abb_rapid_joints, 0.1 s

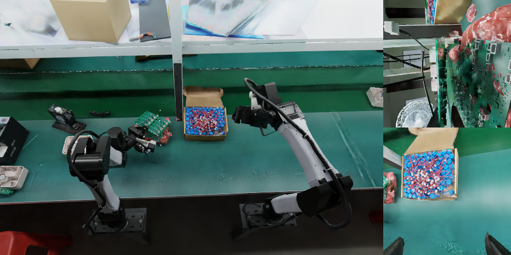R joints 15 79 84 -62 -4 24, 325 -204 270, 51 23 -83, -4 -96 -29, 83. L joints 2 107 30 57 39 102, 408 216 87, 75 -60 -27, -23 15 -96, 11. Camera -168 34 985, 54 -3 -84, -4 -100 1
T_ROB_R: MoveAbsJ [15.4,79.3,84.1,-61.7,-4.5,24.0], vmax, fine, tool0;
T_ROB_R: g_MoveTo 82.6;
T_ROB_L: MoveAbsJ [1.6,107.2,29.9,56.8,38.8,101.6], vmax, fine, tool0;
T_ROB_L: g_MoveTo 10.5;

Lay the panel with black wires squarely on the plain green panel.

T_ROB_R: g_MoveTo 82.2;
T_ROB_L: MoveAbsJ [1.6,107.3,28.4,57.3,37.2,100.2], vmax, fine, tool0;
T_ROB_L: g_MoveTo 25.5;
